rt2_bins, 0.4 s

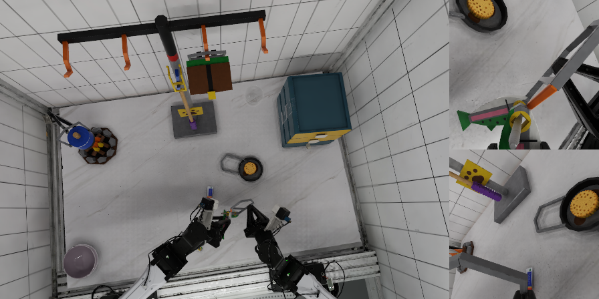R 266 -164 140, 90 24 -35, -13 -63 -77, 4. L 238 -70 149, 28 -73 -62, -44 -67 60, 27. Camera 283 -74 1164, 19 -3 -98, -14 -99 0

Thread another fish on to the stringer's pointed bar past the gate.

0 128 129 128 128 129 129 255 127 123 121 126 125 130 209
